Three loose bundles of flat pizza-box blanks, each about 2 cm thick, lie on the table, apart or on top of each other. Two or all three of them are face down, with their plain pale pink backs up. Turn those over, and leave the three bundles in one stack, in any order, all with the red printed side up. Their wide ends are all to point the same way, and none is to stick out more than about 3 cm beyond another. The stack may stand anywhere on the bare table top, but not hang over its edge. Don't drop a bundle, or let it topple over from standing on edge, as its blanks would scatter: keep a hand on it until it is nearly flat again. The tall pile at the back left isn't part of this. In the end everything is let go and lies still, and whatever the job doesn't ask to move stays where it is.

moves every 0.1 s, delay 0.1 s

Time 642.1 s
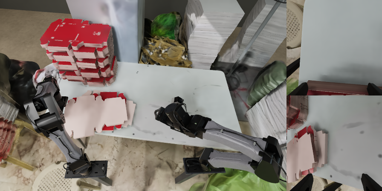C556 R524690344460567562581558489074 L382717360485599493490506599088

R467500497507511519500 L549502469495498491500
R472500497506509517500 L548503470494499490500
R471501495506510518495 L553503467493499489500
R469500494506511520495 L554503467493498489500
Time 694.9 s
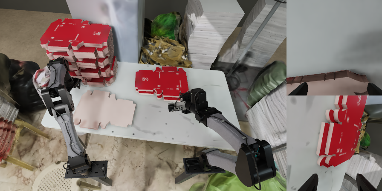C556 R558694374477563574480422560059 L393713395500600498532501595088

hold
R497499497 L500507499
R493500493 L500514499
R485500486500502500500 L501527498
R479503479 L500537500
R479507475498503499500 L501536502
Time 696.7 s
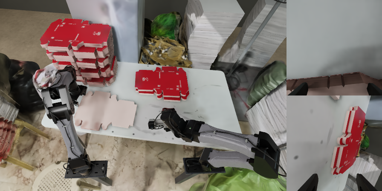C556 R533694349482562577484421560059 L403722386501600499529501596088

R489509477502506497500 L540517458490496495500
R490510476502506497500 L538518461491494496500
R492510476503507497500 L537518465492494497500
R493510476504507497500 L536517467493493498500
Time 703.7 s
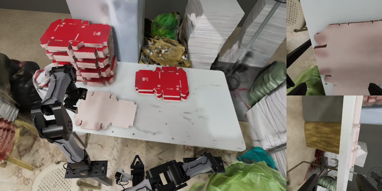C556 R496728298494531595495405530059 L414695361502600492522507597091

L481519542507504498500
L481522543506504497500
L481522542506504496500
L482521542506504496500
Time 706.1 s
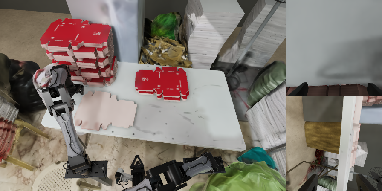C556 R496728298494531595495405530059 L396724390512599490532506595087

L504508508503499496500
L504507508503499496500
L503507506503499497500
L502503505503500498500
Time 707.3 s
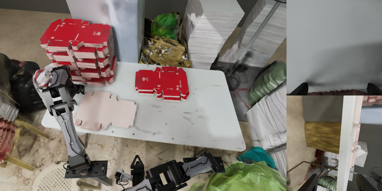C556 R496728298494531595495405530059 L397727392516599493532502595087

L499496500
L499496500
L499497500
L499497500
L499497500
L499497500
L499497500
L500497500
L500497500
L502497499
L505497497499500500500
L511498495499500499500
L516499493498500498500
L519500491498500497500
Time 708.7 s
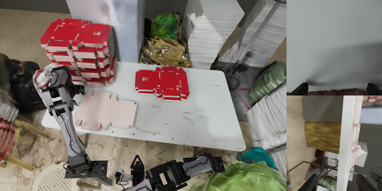C556 R496728298494531595495405530059 L398727389516598491532503595087

L520500492498500496500
L523502491496500495500
L528502485493500493500
L534502476490499492500
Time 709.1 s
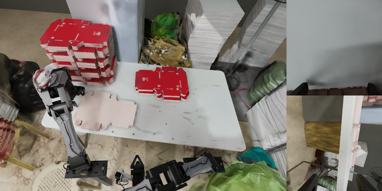C556 R496728298494531595495405530059 L398727388516598493530502595087

L541502468488499491500
L546502463487498489500
L549502463488498489500
L551502464489497489500
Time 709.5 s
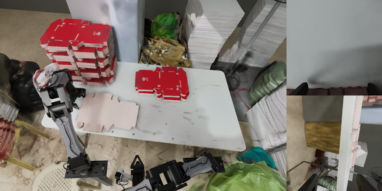C556 R496728298494531595495405530059 L403726382518598490527505596087

L552502465491497489500
L553501466491497489500
L553501467492496489500
L553501469493495490500
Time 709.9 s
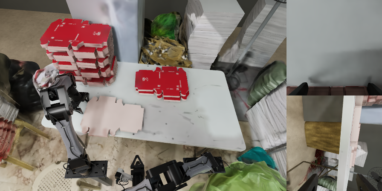C556 R496728298494531595495405530059 L411726374522597489523506597087

L553501469493495490500
L553501469494495491500
L553501470494495491500
L552501470494495492500
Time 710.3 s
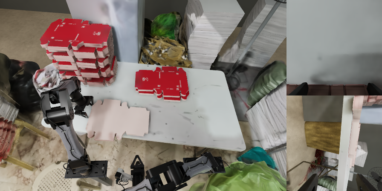C556 R496728298494531595495405530059 L421726366523597491517505598087

L552500471494495492500
L551500472494495493500
L550500473494495493500
L550501473495494493500
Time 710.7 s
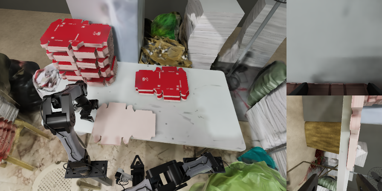C556 R496728298494531595495405530059 L430726361523597492513505599087

L549501474495494493500
L549501474495494493500
L549500475495494493500
L549500476495494493500
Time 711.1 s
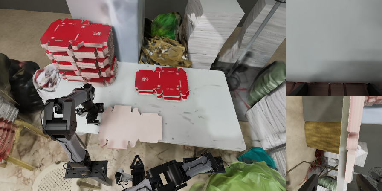C556 R496728298494531595495405530059 L441726354523597495507504600087

L549500477496494493500
L548500479496494493500
L546500481496493493500
L541500485496493493500
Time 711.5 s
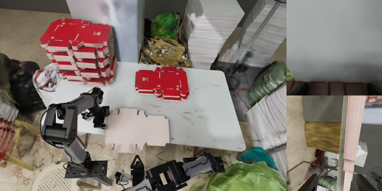C556 R496728298494531595495405530059 L451725349523597496504504600087

L537500488497494493500
L524498494498495494500
L514497500499495495500
L496486507501496497500
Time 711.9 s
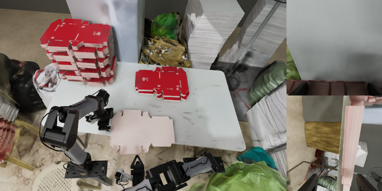C556 R496728298494531595495405530059 L455725347524597496500504600087

L483475512503496498500
L470458513503499498500
L462447510502503499500
L458445503498508499500
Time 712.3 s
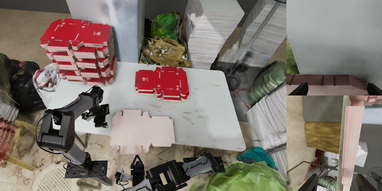C556 R496728298494531595495405530059 L449717352525597503496498600087

L457448496495512499500
L457451491493515499504
L458454489492517499500
L467466488490516498500
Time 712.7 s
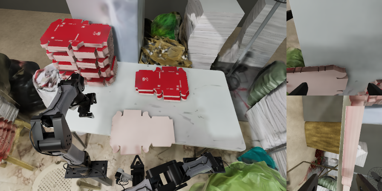C556 R496728298494531595495405530059 L430696358523597507502492600090

L475476487489514498500
L489490485489511498500
L498498487490508498500
L502503489492505498500
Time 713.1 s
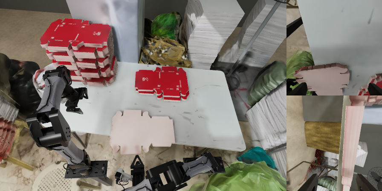C556 R496728298494531595495405530059 L423689357524597502511495599090

L501504494493503498500
L501504497494501499500
L500504498495501499500
L500503499496500499500
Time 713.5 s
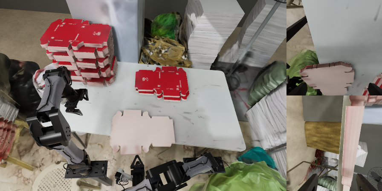C556 R496728298494531595495405530059 L424689355525597498514498599090

hold
hold
hold
hold
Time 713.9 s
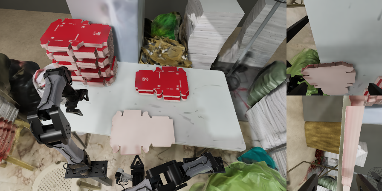C556 R496728298494531595495405530059 L424690355526596495515501599090

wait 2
R497498503501502500500
R494496505501503500500
R492495514502504500500
R493497522502504499500
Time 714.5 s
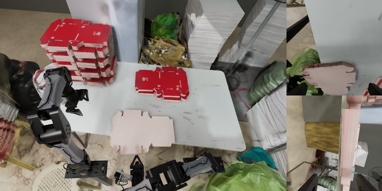C556 R494727298494531595498405531059 L424690355526596495515501599090

R496500532503503497500
R496500535503501497500
R494500533502498498500
R490497529502496500500
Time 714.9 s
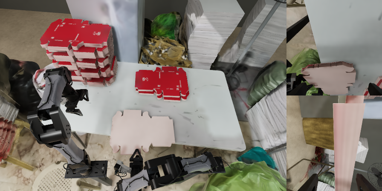C556 R496728307501531595497405531059 L424690355526596495515501599090

R487496520502495502500
R486497513502495502500
R488498506503496502495
R490498503503497501495
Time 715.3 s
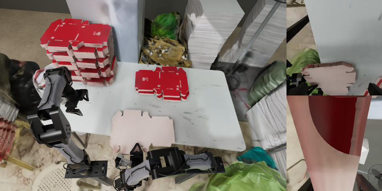C556 R496728314501532595497405532057 L424690355526596495515501599090

R492497502503497501500
R492497502503497501500
R492497502503497502500
R493497502503498502500
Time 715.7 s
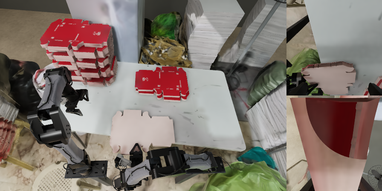C556 R495728314500532595496405532054 L424690355526596495515501599090

R495497502502498501490
R497497501502499501490
R498497501501499500475
R499496500500500500480
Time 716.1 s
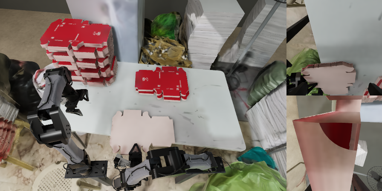C556 R493727314497529596496404529035 L424690355526596495515501599090

R500496500500500500473
R502497500499500498477
R502496499498501497470
R503495499497501497470
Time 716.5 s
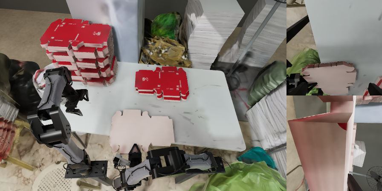C556 R493726315496527596499404526031 L424690355526596495515501599090

R503492499496501497471
R503490499496502497490
R503482500496502497490
R503477501496502497472
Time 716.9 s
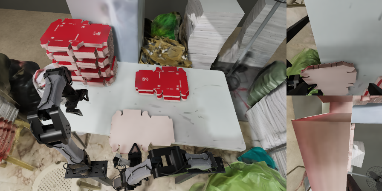C556 R492723315495526596499403526028 L424690355526596495515501599090

R503469503496502497473
R503462504496502496475
R504455503493502497477
R505451500490502499480
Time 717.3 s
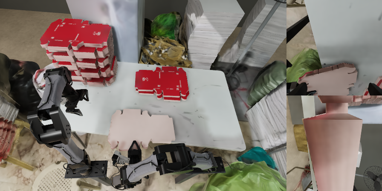C556 R492713316495527596501404527021 L424690355526596495515501599090

R506436497489500501480
R507423495489499503480
R505425495492498502490
R504431496496497502490
